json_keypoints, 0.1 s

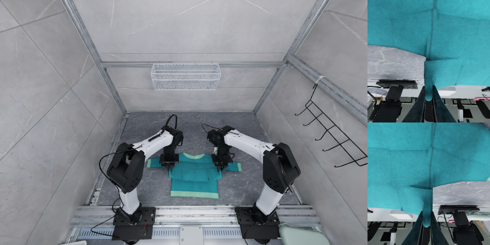R 203 -140 88, -39 -1 -92, 3 -100 0, 11. L 204 139 88, -39 2 -92, 2 -100 -3, 11. Camera -47 64 799, 64 0 -77, 0 -100 0
{"right": {"points": [249.2, -139.0, 199.0, 202.2, -124.6, 88.4, 203.0, -155.9, 88.4]}, "left": {"points": [250.5, 136.4, 198.1, 204.0, 122.9, 87.2, 203.5, 154.2, 88.0]}}

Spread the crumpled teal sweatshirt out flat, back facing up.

{"right": {"points": [287.5, -141.7, 207.3, 242.0, -132.4, 96.2, 242.5, -152.4, 96.1]}, "left": {"points": [289.5, 138.7, 206.2, 244.3, 130.2, 95.0, 243.9, 150.2, 95.4]}}
